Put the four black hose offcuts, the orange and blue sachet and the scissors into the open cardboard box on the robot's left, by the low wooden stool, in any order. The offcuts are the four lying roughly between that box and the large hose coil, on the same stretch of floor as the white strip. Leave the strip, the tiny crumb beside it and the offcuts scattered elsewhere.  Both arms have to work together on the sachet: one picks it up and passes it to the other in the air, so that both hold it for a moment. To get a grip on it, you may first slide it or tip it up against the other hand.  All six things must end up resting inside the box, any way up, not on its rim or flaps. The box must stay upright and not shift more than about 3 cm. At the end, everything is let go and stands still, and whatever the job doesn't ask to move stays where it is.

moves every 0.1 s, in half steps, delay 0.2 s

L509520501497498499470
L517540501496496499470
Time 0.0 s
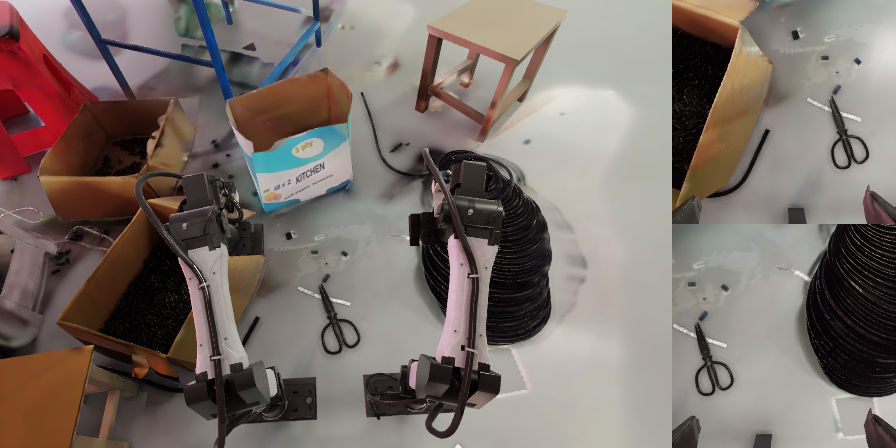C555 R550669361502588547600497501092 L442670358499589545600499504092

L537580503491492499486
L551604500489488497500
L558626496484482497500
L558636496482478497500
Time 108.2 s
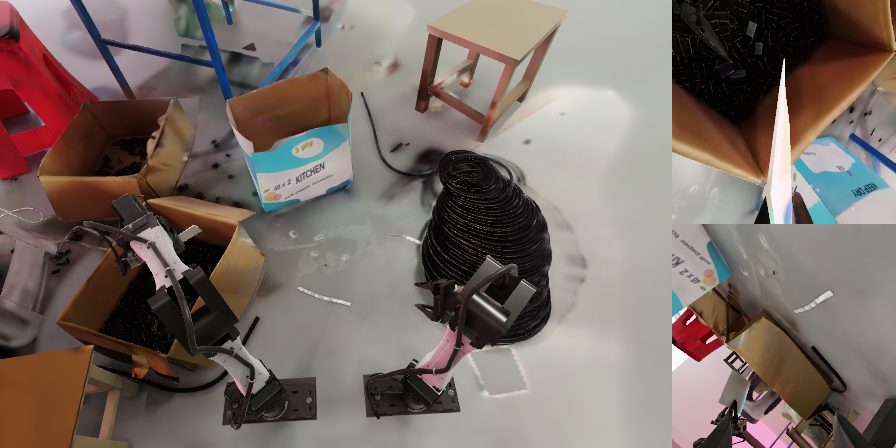C555 R549737353427554541506565425055 L378708382476585546444449566009

L382628499492486509500
L401640501494492506500
L430648500495498504500
L450656495494502500500
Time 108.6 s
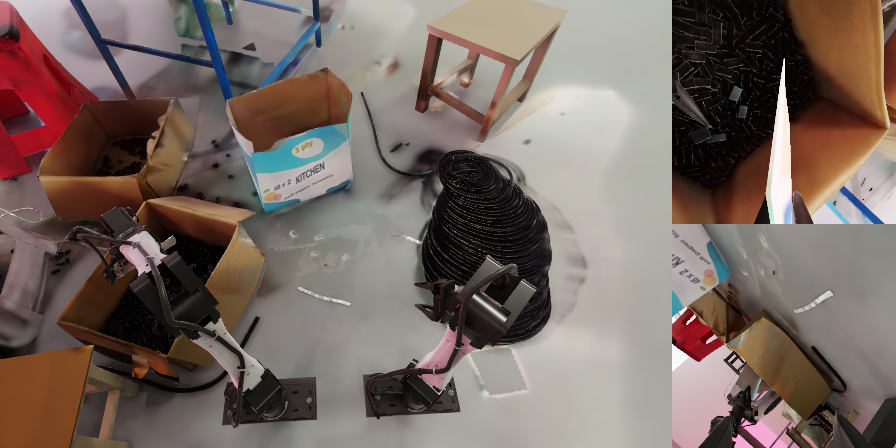C555 R549737353427554541506565424055 L359728384466585541440447560009

L471644489491502499500
L487634485490502495500
L496604487492502496500
L496580489495502497500
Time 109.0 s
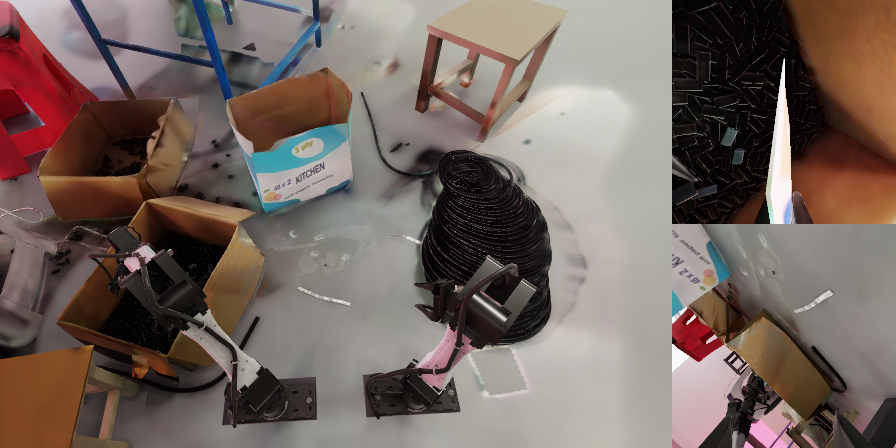C555 R549737353427554541506565424055 L352748385465584541441446560009

L499568485495502497500
L499566485495502497500
L501556483492502496500
L503546482492502496500
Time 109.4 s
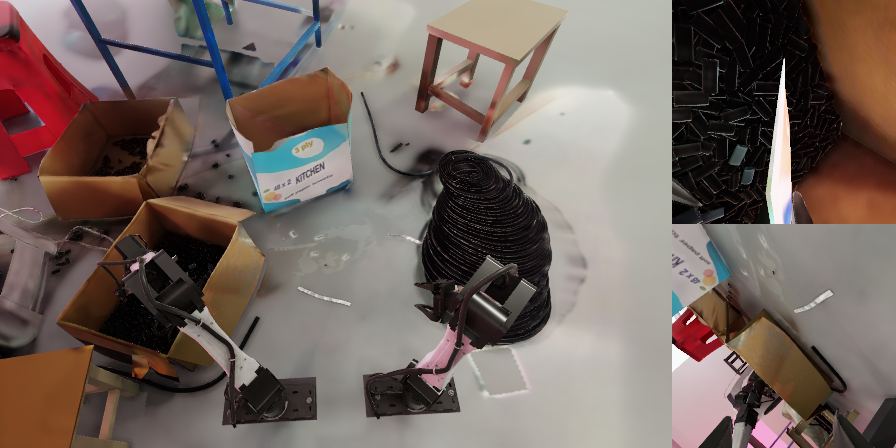C555 R549737353427554541506565424055 L352755385464584541442445560009

L501534485494502496500
L499532485495502497500
L499532485495502497540
L499532485495502497540
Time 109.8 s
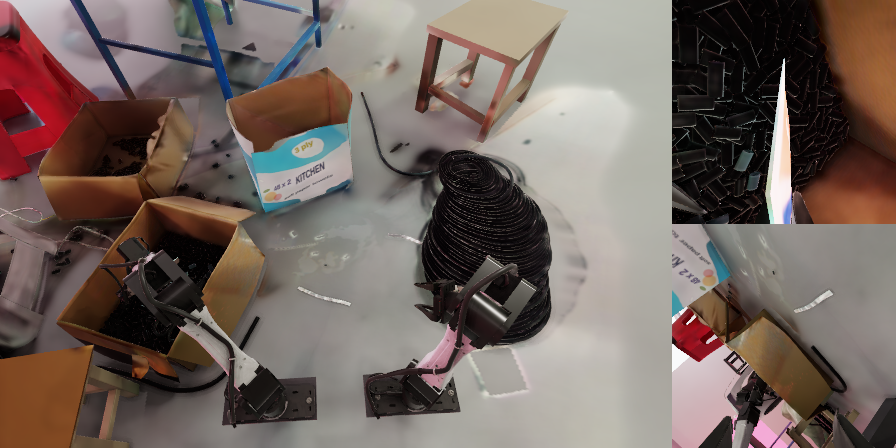C555 R549737353427554541506565424055 L352757385465584541441446561009

L502528487495502497523
L502520493
L502508499
hold
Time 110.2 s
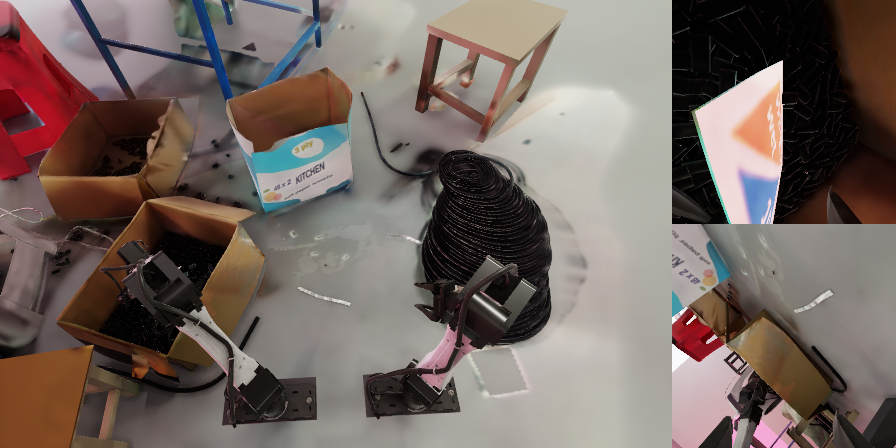C555 R549737353427554541506565424055 L352761383466586539441448562050

hold
hold
L506520494
L514542485
L528566470496498495500
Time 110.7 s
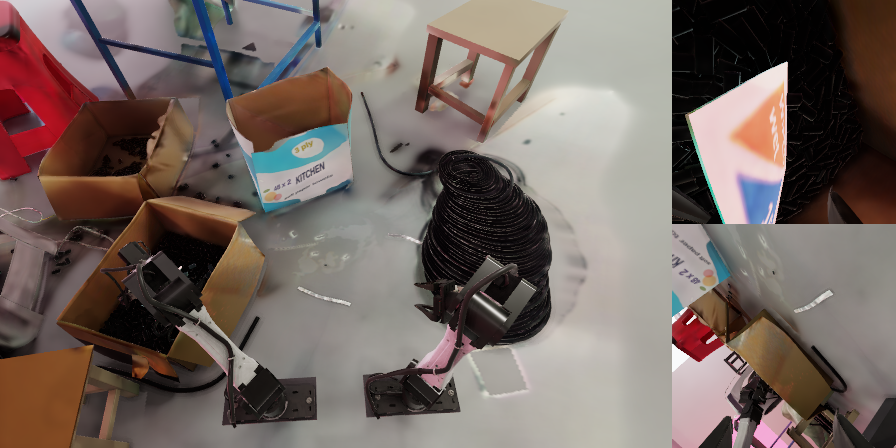C555 R549737353427554541506565424055 L352761383465585540442447562050

L537578460493498492500
L539560458493498492500
L538540456494498494500
L532518462496500495500
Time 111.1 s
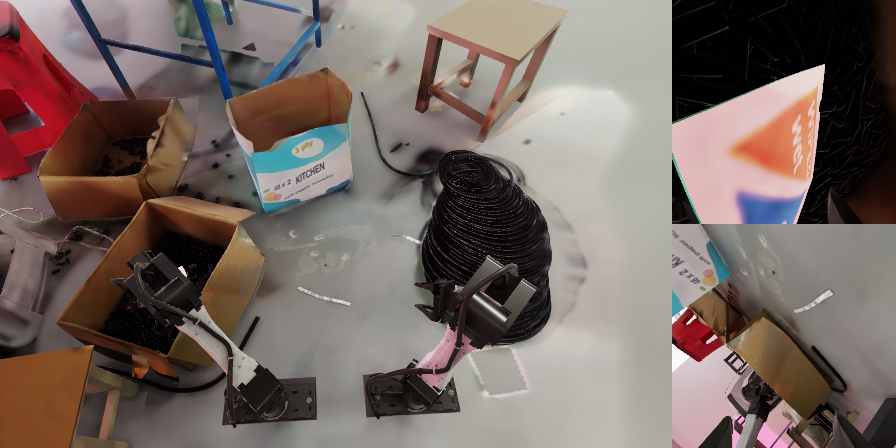C555 R549737353427554541506565424055 L356771379467586539441449563050

L527502466497500497500
L511482484
L501472496
L492468503
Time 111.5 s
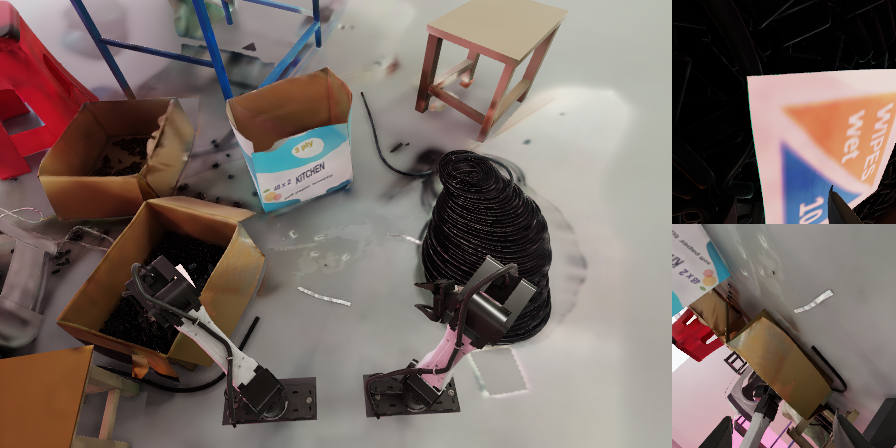C555 R549737353427554541506565424055 L364779371471589535439455565050

L488464508504500505500
L486462509506498504500
L487462511506498506500
L487464511506498504500
L490472508
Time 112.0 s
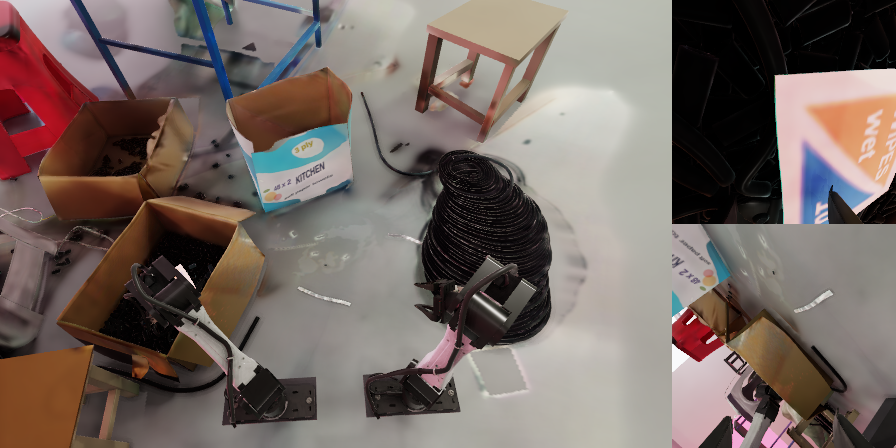C555 R549737353427554541506565424055 L364779370471590534439455565050

L495486504
L498496501
hold
hold
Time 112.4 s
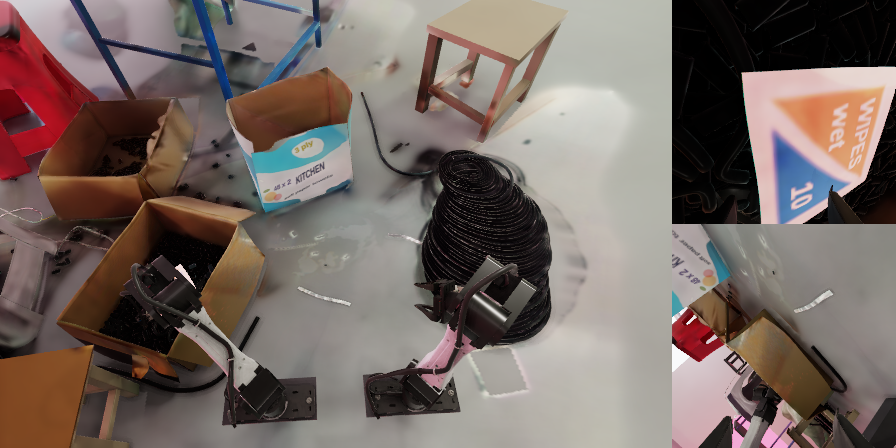C555 R549737353427554541505565424055 L363775371469588536439453564050

L503470497
L508442493
L502388499
L496354506
L488334515504500505500
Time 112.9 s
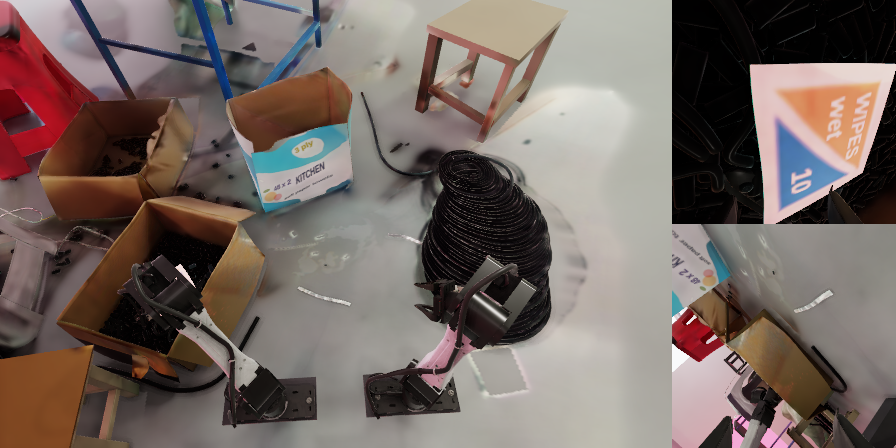C555 R549737353427554541505565424055 L364769370471589534438455565050

L473324528507500508500
L470336535508500510500
L471356535508502510500
L480400528506502506500
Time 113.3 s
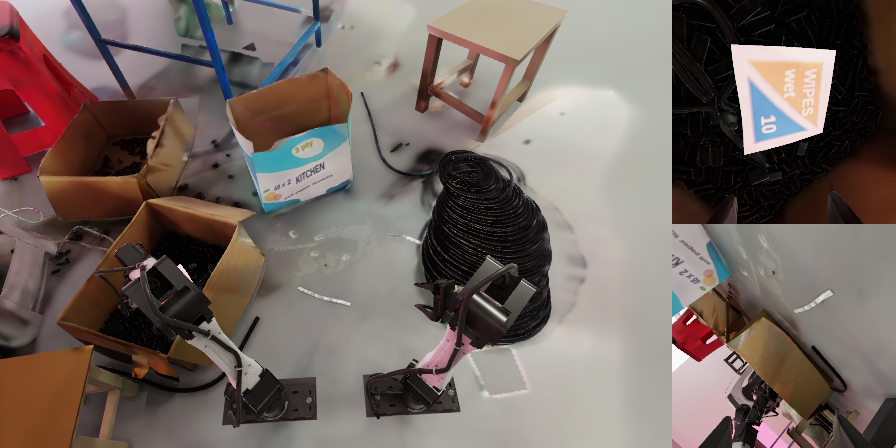C555 R549737353427554541505565424055 L364740371472590533437457565050

L485432524504502505500
L489462518
L493478517504502505500
L494484515504502505500
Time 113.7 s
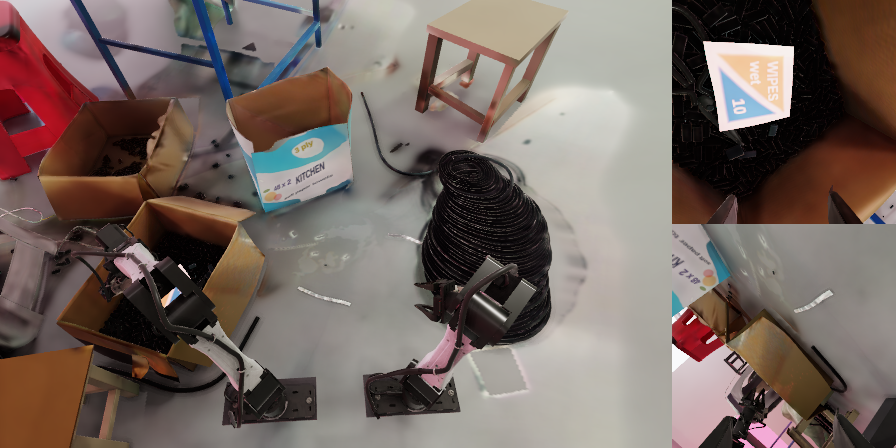C555 R549737353427554541505565424055 L362728372471589534438455564050

L494486515
L494486515
L494486515
L494488515
L495490510
L496494508
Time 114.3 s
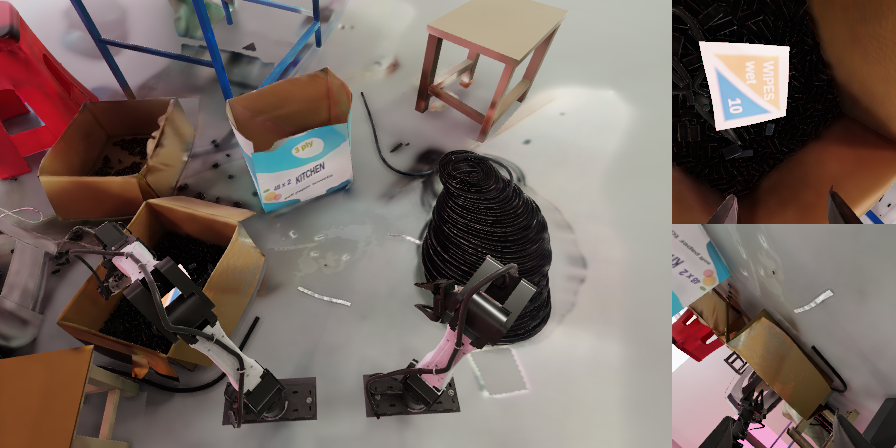C555 R549737353427554541505565424055 L361727373470589535438454564050

L497498505
hold
hold
hold
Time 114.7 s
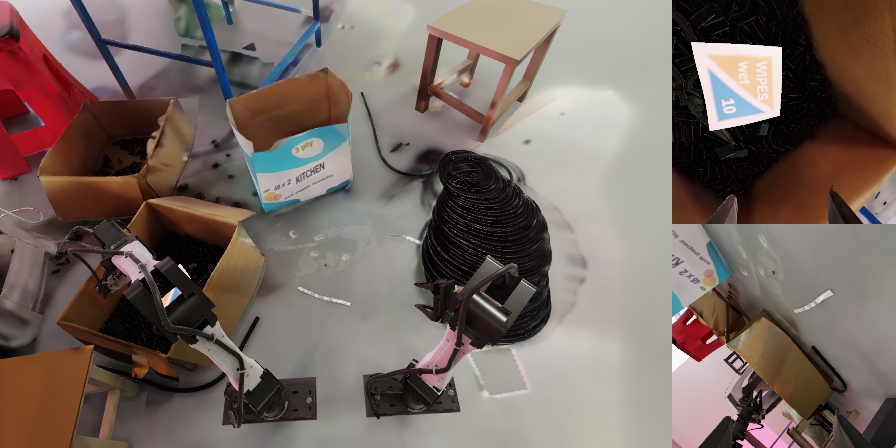C555 R549737353427554541505565424055 L360726374469588536439453564050

hold
hold
hold
hold
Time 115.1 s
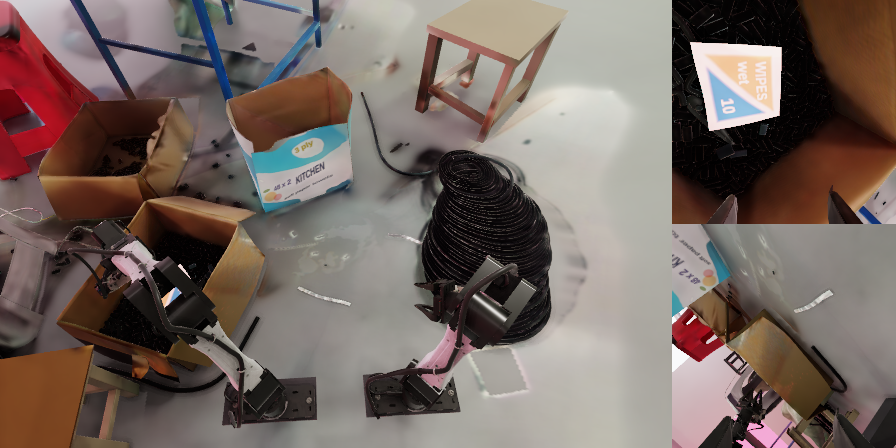C555 R549737353427554541505565424055 L360726374469588536439453563050

hold
hold
hold
hold
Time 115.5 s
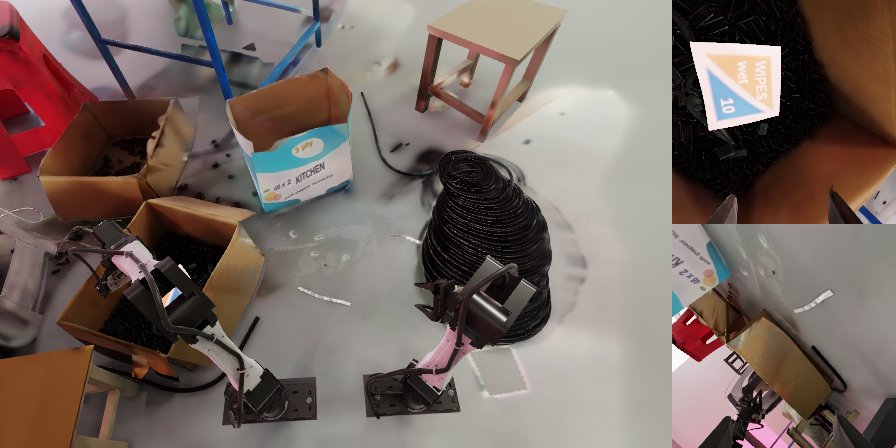C555 R549737353427554541505565424055 L360726374469588536439453564050

hold
hold
hold
hold
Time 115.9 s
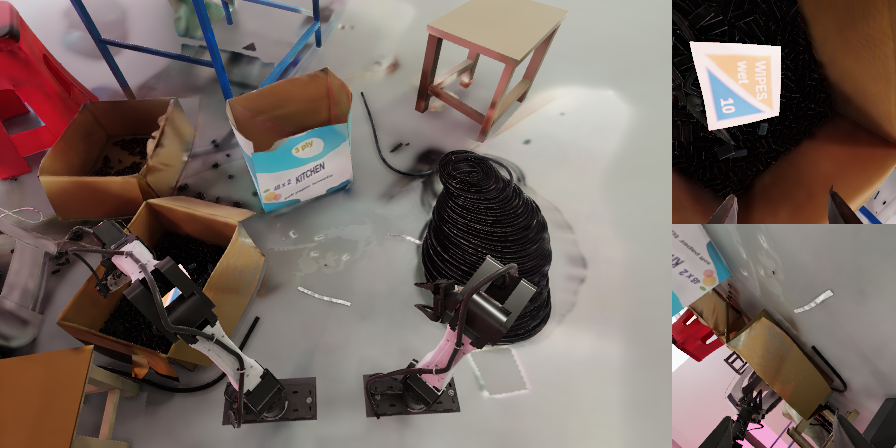C555 R549737353427554541505565424055 L360726374469588536439453564050

done
